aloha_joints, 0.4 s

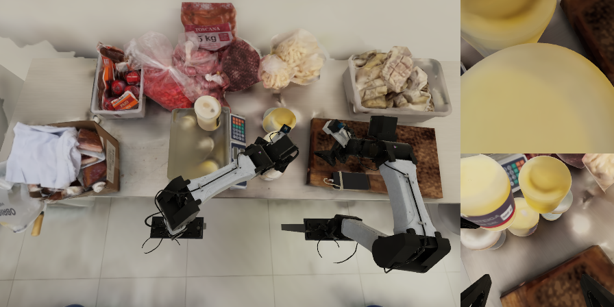R joints -6 74 63 -54 -38 -53, 297 -238 205, 39 58 -72, 82 -57 -1, 94. L joints -58 107 88 -42 -13 -22, 279 -64 155, 44 -29 -85, -55 -84 0, 94. Camera 16 89 954, 30 1 -95, 1 -100 -1
[-1.010, 1.859, 1.541, -0.738, -0.224, -0.379, 0.99, -0.111, 1.297, 1.100, -0.949, -0.664, -0.930, 1.00]

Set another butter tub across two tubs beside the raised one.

[-1.011, 1.866, 1.513, -0.548, -0.222, -0.350, 0.83, -0.111, 1.297, 1.100, -0.949, -0.664, -0.930, 1.00]
